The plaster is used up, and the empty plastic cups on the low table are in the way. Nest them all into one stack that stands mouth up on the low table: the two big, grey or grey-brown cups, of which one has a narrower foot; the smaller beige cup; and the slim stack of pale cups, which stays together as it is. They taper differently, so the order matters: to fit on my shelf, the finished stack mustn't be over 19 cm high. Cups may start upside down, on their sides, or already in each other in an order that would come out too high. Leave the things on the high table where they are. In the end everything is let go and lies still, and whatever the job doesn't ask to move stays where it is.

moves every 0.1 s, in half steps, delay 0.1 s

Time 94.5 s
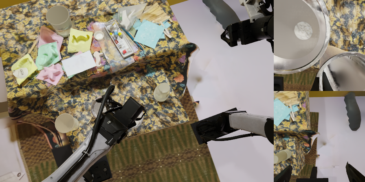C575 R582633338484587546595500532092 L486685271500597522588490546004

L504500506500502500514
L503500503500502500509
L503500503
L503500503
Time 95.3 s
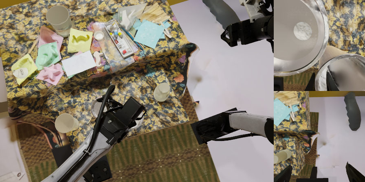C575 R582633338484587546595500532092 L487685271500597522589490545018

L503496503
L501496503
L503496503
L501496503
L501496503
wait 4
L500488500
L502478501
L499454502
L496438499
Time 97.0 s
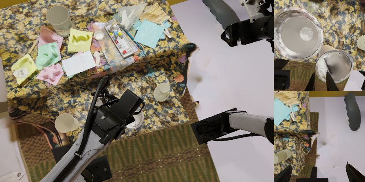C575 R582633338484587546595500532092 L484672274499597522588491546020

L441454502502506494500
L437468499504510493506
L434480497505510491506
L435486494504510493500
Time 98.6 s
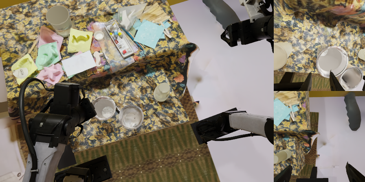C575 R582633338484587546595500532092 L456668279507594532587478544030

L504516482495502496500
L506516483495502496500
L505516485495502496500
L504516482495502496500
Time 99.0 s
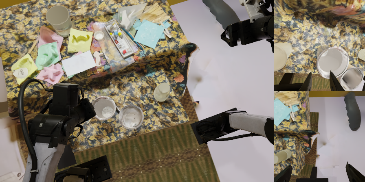C575 R582633338484587546595500532092 L457668279508594532587478544030

L502512486
L502506492
L501502496
hold
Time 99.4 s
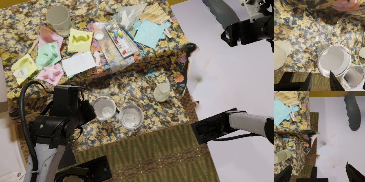C575 R582633338484587546595500532092 L457670277509595531587477544030

hold
hold
L503510499
L504520499
L508532502
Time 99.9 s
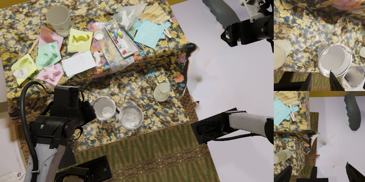C575 R582633338484587546595500532092 L457671277510595530587477544030

L511536504
L510534503
L508524501
L508518502
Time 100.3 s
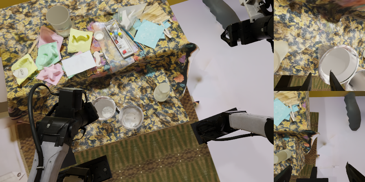C575 R582633338484587546595500532092 L458677277510595530587477543030

L508518502
L507518504
L506518502
L505516504
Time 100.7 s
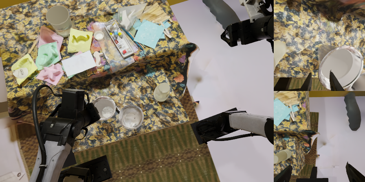C575 R582633338484587546595500532092 L459680277510595531587476543030

L505516504
L505514504
L504510501
L503506503
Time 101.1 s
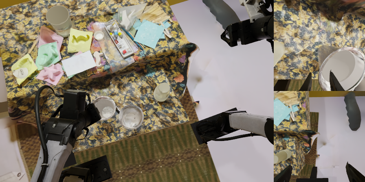C575 R582633338484587546595500532092 L459682277511595531587476543030

L503504503499498502495
L503504503499498502495
L503504505499498502491
L499504504499498502491
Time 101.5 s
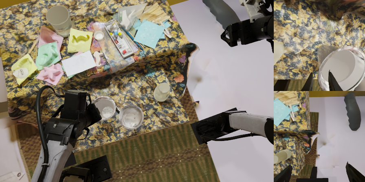C575 R582633338484587546595500532092 L459682277511594531587476543022

L497504501499498502491
L497504501499498502492
L498502499499500502493
L498502499499500502495
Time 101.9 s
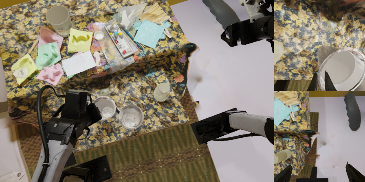C575 R582633338484587546595500532092 L459682277510595531587476544011

L500502500500500500495
L500500500500500500495
L502500501500500500495
hold
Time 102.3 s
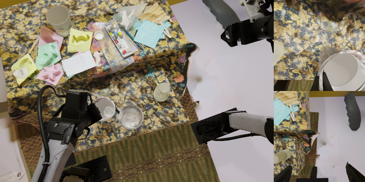C575 R582633338484587546595500532092 L459682277509595531587477544005

hold
L500498500501500498506
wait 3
L502490501
L502480501
L497450501503498503500
L494418504507496504500
L493384515518492508500
L491364516524488510500
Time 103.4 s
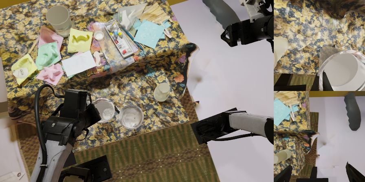C575 R582633338484587546595500532092 L459675276507596528587480545005

L499356510527488507500
L506354506530488504500
L530364499527490496500
L547374492523492488500
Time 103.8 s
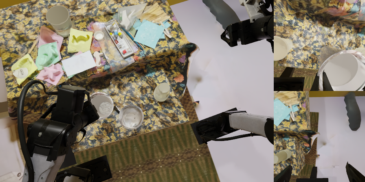C575 R582633338484587546595500532092 L462655276504593538586477545005

L561404486513494485500
L566434484504496487500
L559460487497496489500
L551478491496494494500
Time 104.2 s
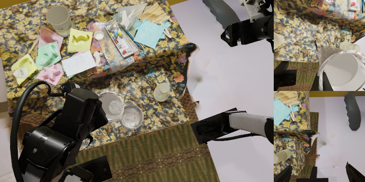C575 R582633338484587546595500532092 L473644272512591539586471542005

L542488493494494498500
L536494493496496501500
L528494497497496501500
L521490499497496501500
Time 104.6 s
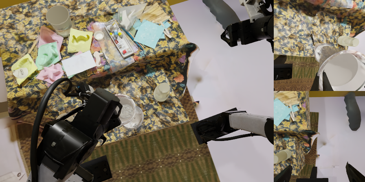C575 R582633338484587546595500532092 L481646270512593534586474543005

L513488500
L510488501502496501500
L510490501501498503500
L510492501
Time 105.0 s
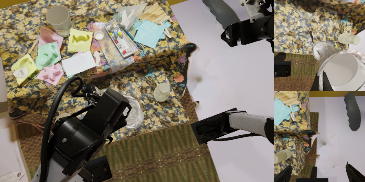C575 R582633338484587546595500532092 L483647270511594531586475544005

L510492503501498504500
L510492503
L505488504
L501486504
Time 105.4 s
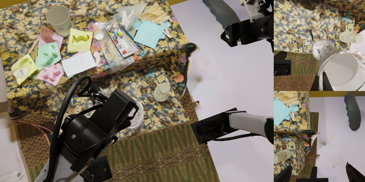C575 R582633338484587546595500532092 L486648269509595529587478544005

L498484506
L498484506
L498484506
L498484506
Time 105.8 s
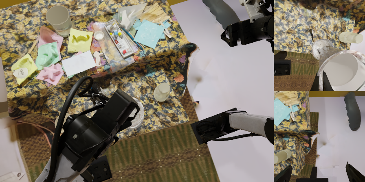C575 R582633338484587546595500532092 L486648269509595530587478544005

L497486503
L497492501
L498496499
hold
